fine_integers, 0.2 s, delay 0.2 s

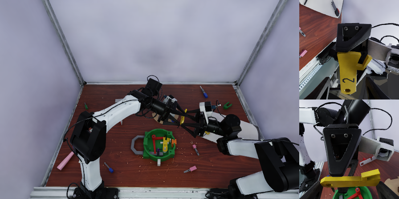R 270 -94 239, 26 96 8, 94 -23 -26, 80. L 264 -74 250, -32 -89 -32, 13 -38 92, 59. Camera -155 47 862, 66 2 -75, 1 -100 -2
26995,-9370,23852,-14110,-8042,-12455,7986,26426,-7424,24951,19176,-906,-4070,5917

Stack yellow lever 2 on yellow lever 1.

26992,-9371,23854,-14095,-8053,-12473,3844,26485,-7400,25071,19147,-932,-4048,5540
